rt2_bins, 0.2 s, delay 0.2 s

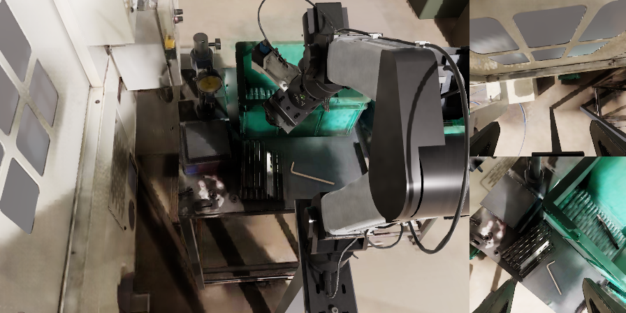R 57 -466 221, 25 -38 -89, -68 -72 12, 70. L 272 232 471, 49 -1 -87, -1 -100 0, 92. Camera 157 5 776, -1 -54 -84, -100 0 1

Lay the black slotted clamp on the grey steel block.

0 149 139 122 121 117 116 57 128 128 128 128 128 128 0
